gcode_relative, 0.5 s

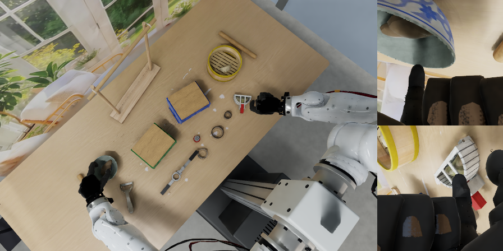R 254 -333 63, 17 -17 -97, -83 -55 -5, 27, tips -7 -134 177, 0 -181 182, 3 -140 115, 13 -136 104, 23 -130 90. L 569 353 72, 19 -75 -63, 94 33 -12, 40, tips -35 125 185, -32 188 186, -9 137 114, 2 136 103, 13 133 91. Camera 287 129 1130, 12 -16 -98, -75 -66 1

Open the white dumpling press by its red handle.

T1 G91 G1 X0.8 Y16.2 Z-2.5 A-2.4 B1.2 C1.4 S28.5
T2 G91 G1 X-0.1 Y-0.3 Z10.7 A0.0 B0.0 C0.0 S42.1
